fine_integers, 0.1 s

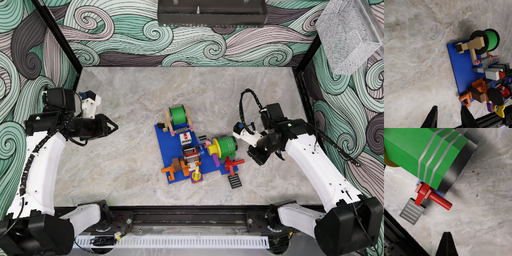R 214 -217 137, 12 24 -96, 78 -62 -6, 0. L 270 265 222, 42 -41 -81, 0 -89 45, 29. Camera -90 0 890, 48 -1 -88, 0 -100 1
21377,-21684,13722,-26697,-12705,-3120,0,27049,26493,22239,26149,1343,5773,2869

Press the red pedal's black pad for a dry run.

23147,-22559,16076,-27007,-9406,-4001,0,27059,26512,22233,26157,1341,5789,2930
